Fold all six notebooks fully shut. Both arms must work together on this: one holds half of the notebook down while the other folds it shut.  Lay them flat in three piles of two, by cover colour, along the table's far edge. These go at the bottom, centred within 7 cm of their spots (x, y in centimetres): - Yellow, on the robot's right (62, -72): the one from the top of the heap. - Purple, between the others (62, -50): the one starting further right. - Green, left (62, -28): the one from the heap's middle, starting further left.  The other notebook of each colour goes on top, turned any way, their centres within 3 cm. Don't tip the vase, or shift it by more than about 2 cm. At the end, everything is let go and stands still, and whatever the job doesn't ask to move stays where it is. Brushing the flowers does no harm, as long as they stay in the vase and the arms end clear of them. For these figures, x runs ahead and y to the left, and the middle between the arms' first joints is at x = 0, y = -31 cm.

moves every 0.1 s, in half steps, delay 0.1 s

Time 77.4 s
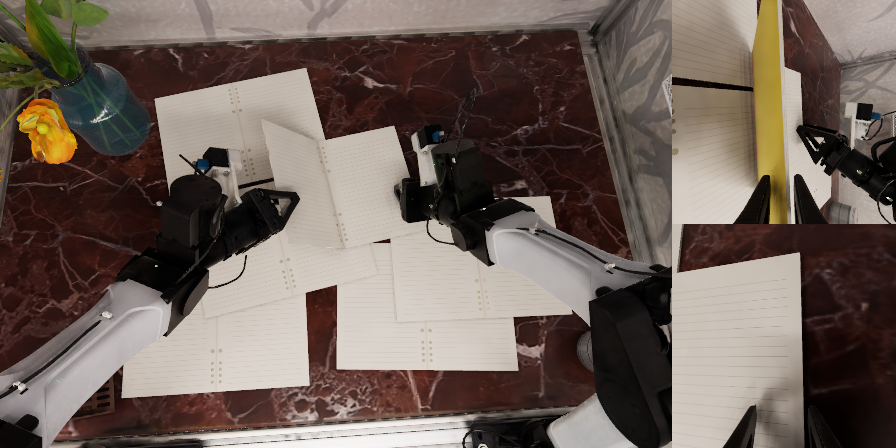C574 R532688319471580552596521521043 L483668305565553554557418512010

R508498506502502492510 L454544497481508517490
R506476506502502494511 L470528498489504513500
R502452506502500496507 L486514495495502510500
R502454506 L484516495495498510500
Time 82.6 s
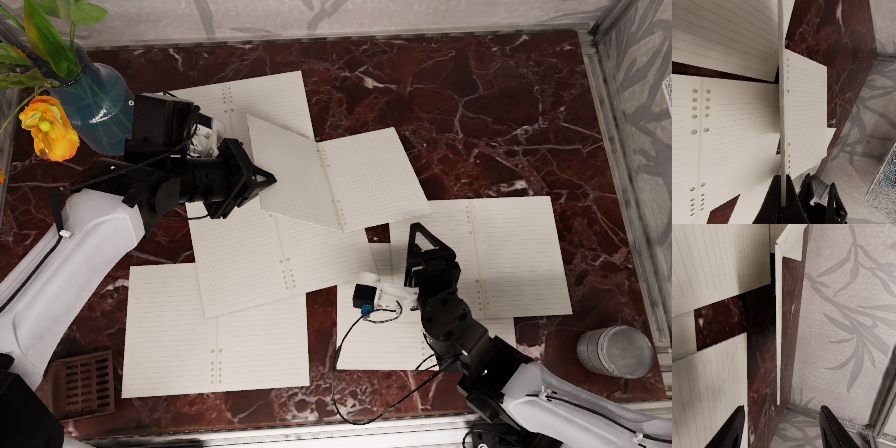C574 R532667293478532592493405531055 L476662312566570529557429541002

R502504500 L507504490
L506504492
L506502492
L504502492
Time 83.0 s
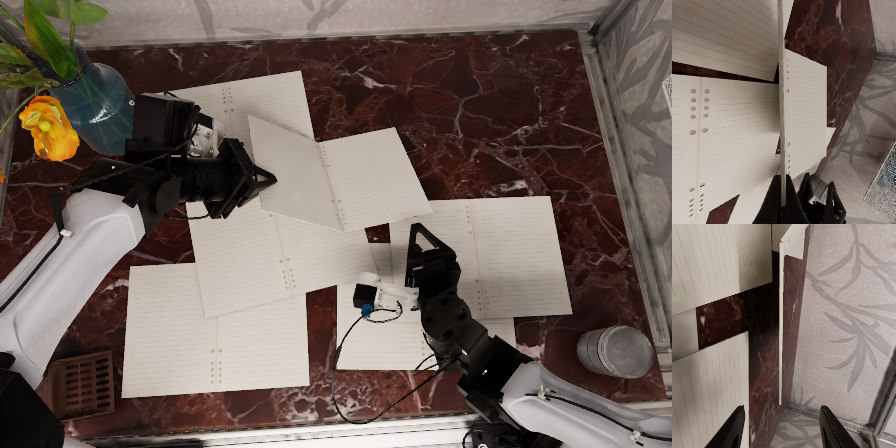C574 R532668293479532592492405532055 L477662312566569528557429541002

L504502492
L504502492
L504502494
L502502494
L500502496
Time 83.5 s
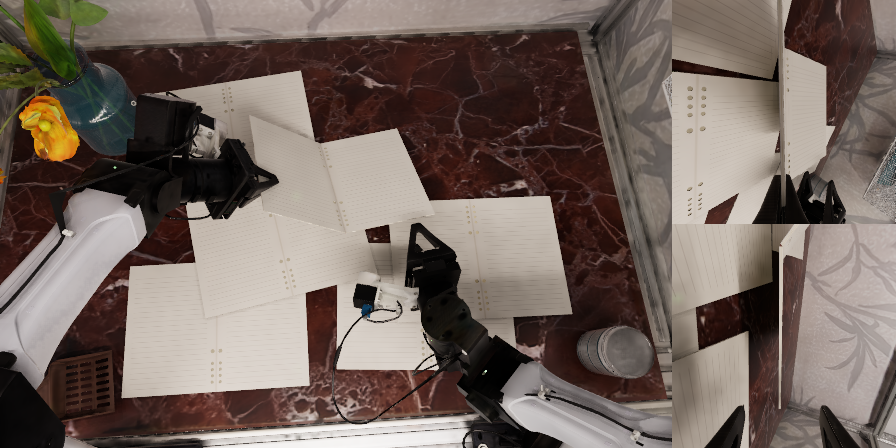C574 R532668293479532592492405532055 L477662311567569528557429541002

hold
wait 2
R487494521504498506500
R471488542507496510500
R466496558507496508488
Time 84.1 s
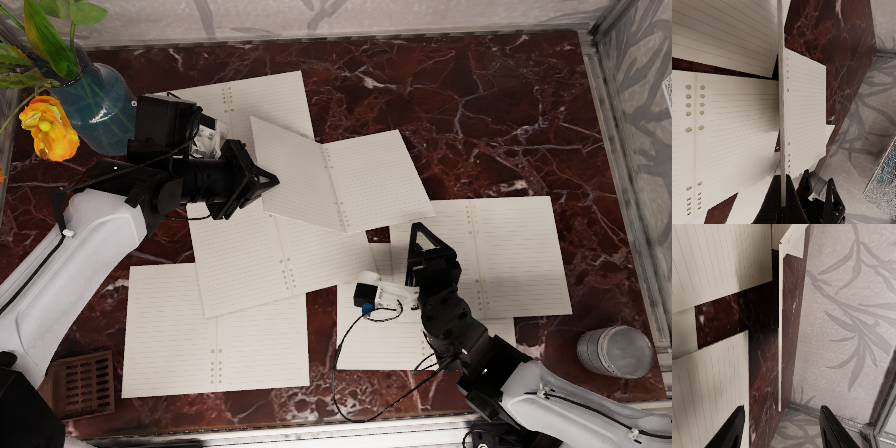C574 R533669295481533592493406532055 L478662311567569527556428541002

R462494566508494506488
R468492556508494506475
R475496547506494504481
R478494531504494504474
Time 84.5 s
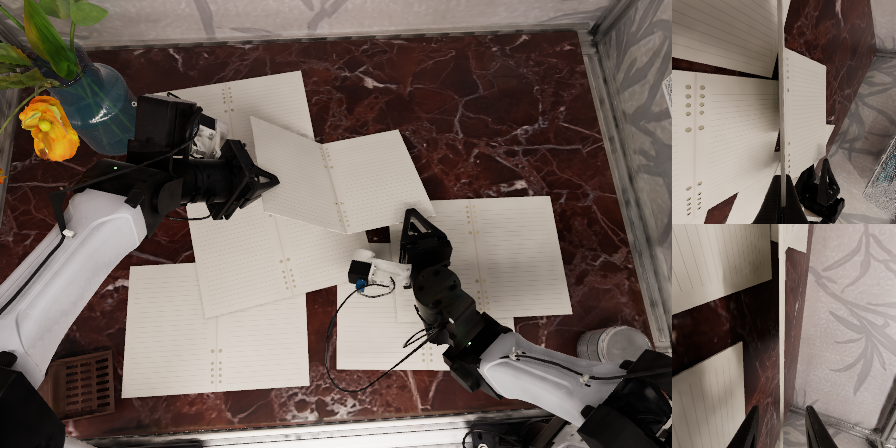C574 R532672303482533593494405532025 L478662311567569527556428541002

R479492521504494504483
R481488513504494504484 L500494500502500500498
R483492509504496502494 L502488502504500496498
R484492507 L502482500502496492514
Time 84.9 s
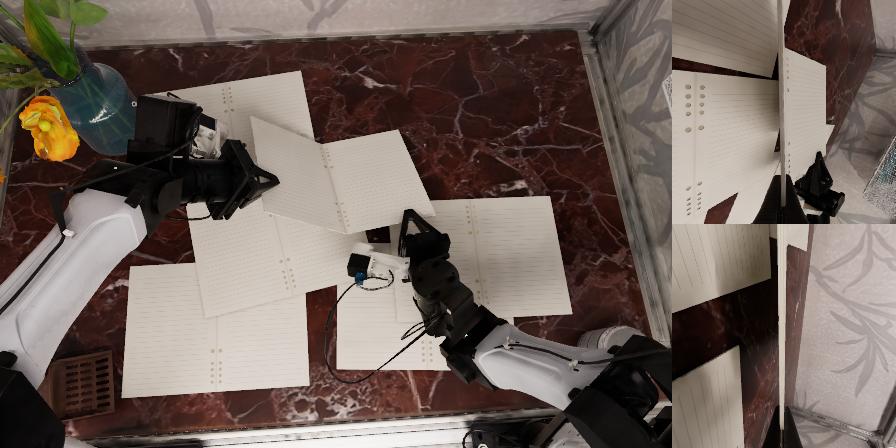C574 R531673304482533593494405532002 L478662311567569527556428541002

R484492507 L500474498503494486513
R484492507502494502500 L511472511498488498527
R482492507502494502499 L525448542507484508518
R482492507502494502499 L554416572519482513528
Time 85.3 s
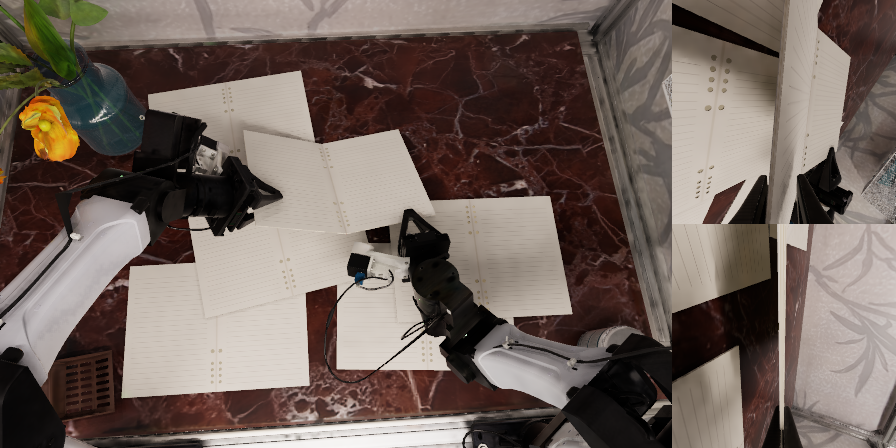C574 R531673304482532593494405532002 L479666305566573519556435552031

R484492507502494502499 L570402591527480516519
R486492505 L584400597531480516526
R486492503 L592404600533478514516
R490494503 L596422594535478512512
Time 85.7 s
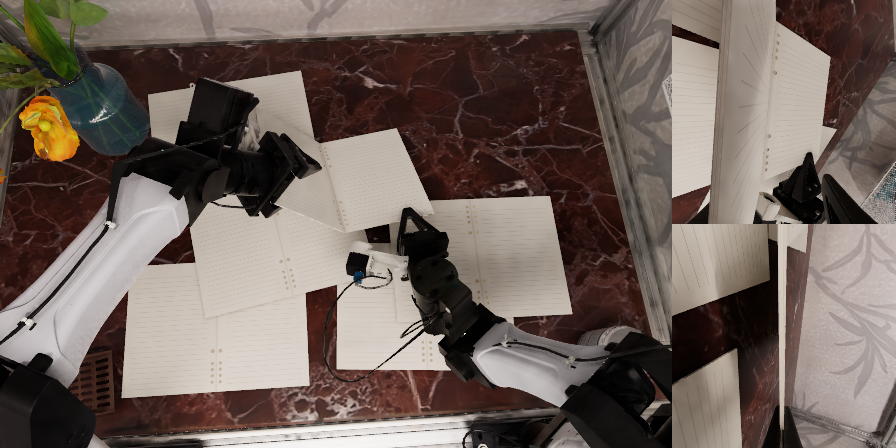C574 R530672305481532593493405532002 L494657313559577525560438550065

R492494503 L599434588535478510505
R488494501 L609444579540482505500
R482494497500494506499 L628456572542488499500
R476494496499492508499 L627478548534496496500
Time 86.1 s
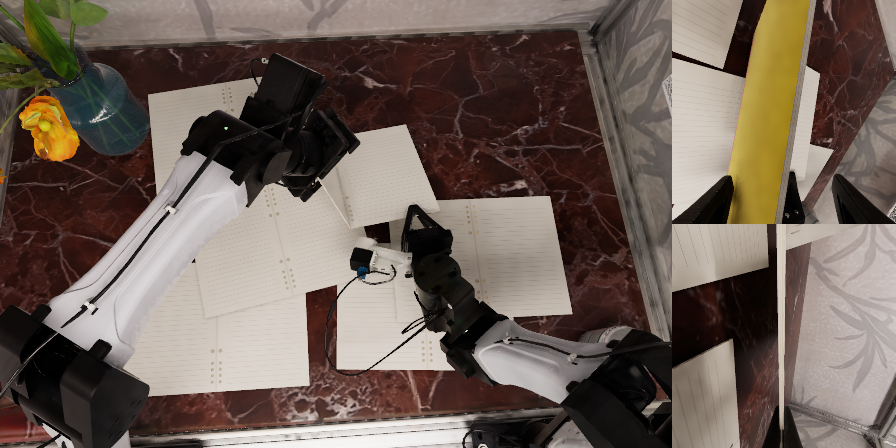C574 R534673306487532594491405531002 L503656318545583533564445553073

R470492496499490510499 L629500526527506492500
R466490496501488512499 L610462529517516481500
R464486496501486514499 L598426534510524473500
R464488494499486512498 L581386547522526461500
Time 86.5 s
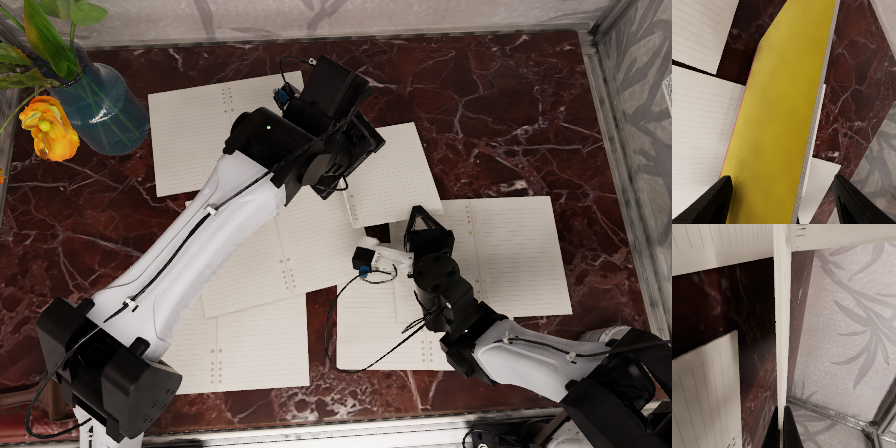C574 R535673306489533594491406532002 L508656320535587533569452553073

R465494490497484510498 L563352550539524450500
R474478494498482508499 L533348554551524449500
R484460499496480506499 L508342561561522454500
R507444516500478506499 L468356570576522475500
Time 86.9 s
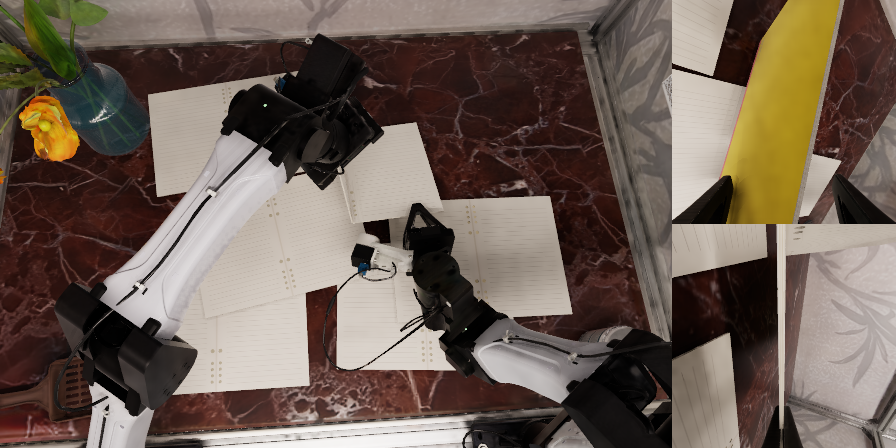C574 R534671307487533594492406532002 L505655321541586530569449551072

R532434536505482508499 L433376582590520496500
R572436563513490509499 L396410588599520518506
R607432587522500507499 L364442592600518538506
R648442605524508505499 L340468590597516554509
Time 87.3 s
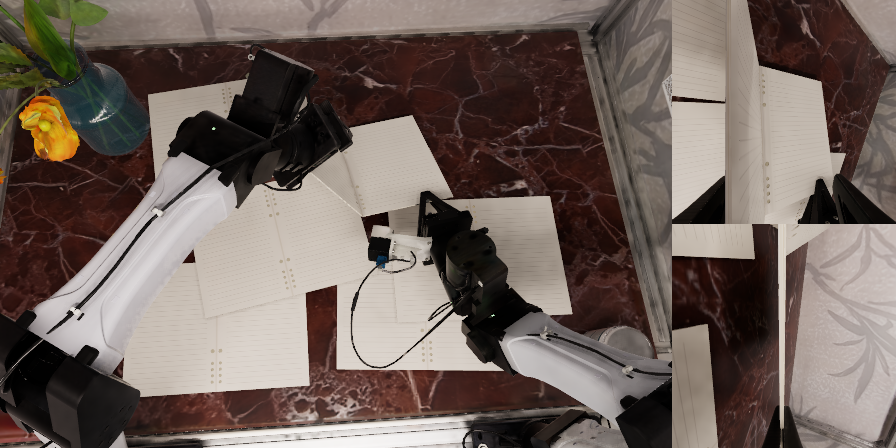C574 R542666314477534591494406533002 L491657322541581542578445530076

R671458613522514501499 L332476592596516564506
R687484612518518497499 L330480588590518568508
R691496610516522497499 L330482588586518570505
R678502597514522495499 L335492582572516561506
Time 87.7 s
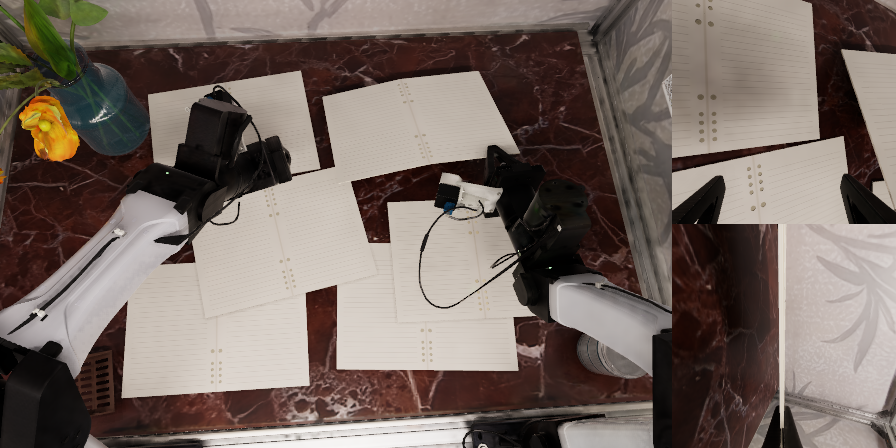C574 R572664333487528595499404528002 L464675323521582553594469511086

R669506589514524495499 L341504576563516552500
R642508569514524495499 L357490573554514535500
R623514554512524497499 L371484572545512521500
R587530525506520496499 L381470573537502510500
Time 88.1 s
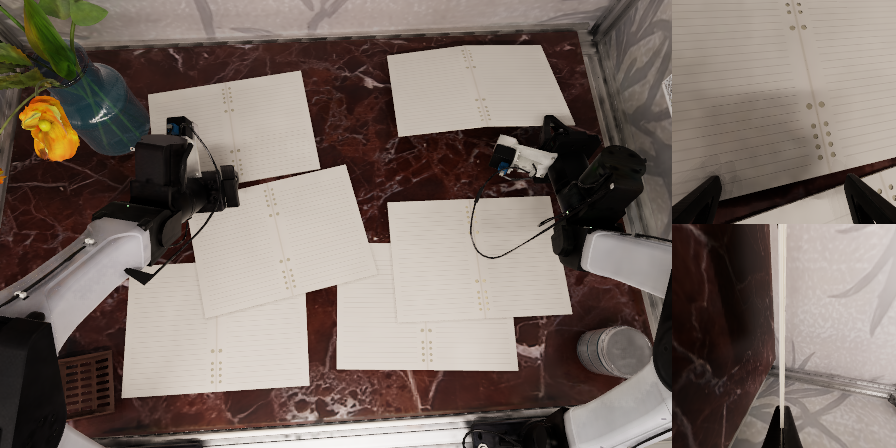C574 R595668347497524597502403524002 L439688323509581558599486503090

R564540508500518498499 L387460573534494506500
R500500500500500500499 L500500500500500500500
R500500500500500500499 L500500500500500500500
R508492501 L533500492
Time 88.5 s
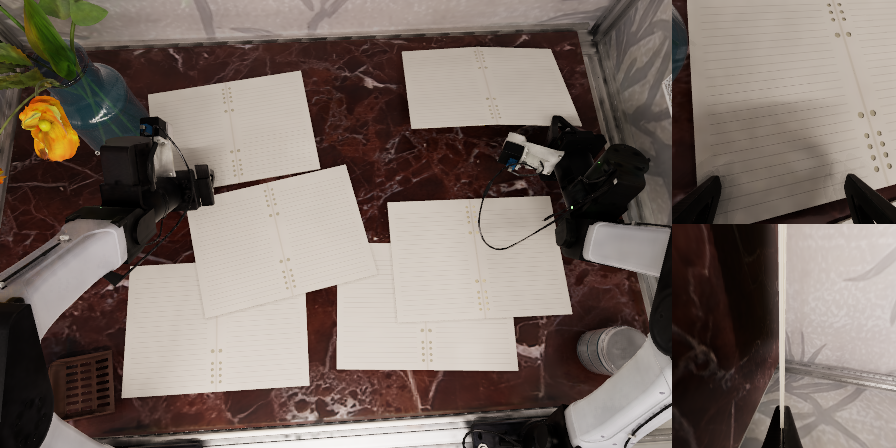C574 R596673349496524597503403524002 L434688324508580560599488504090

R518494497500508498499 L524496498
R522496495500510498499 L510496501
R524498496500510498499 L506494500
R524498496500510498499 L506494500
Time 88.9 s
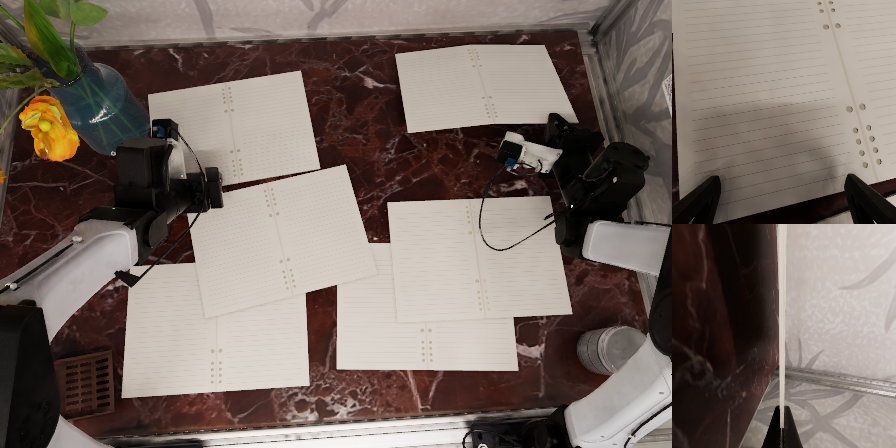C574 R596672349494524597503403524002 L437688323507580559599489503090

R524498496500512498499 L506494500
R524498496500512498499 L506494500
R520498495500510498499 L506494500
R516498495500508498499 L506496500
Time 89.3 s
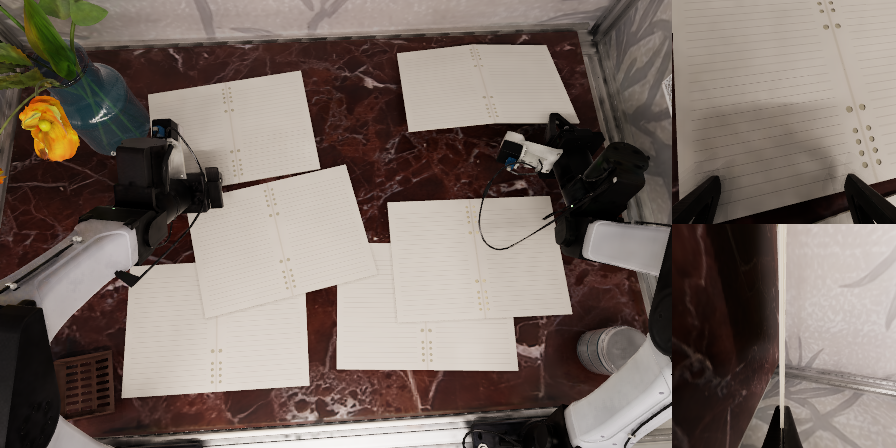C574 R596672349496524597503403524002 L437688323507580559599489503090

R510498495 L506496500
R508498497 L504496500
R506498496 L502496502
R504498496 L502496502
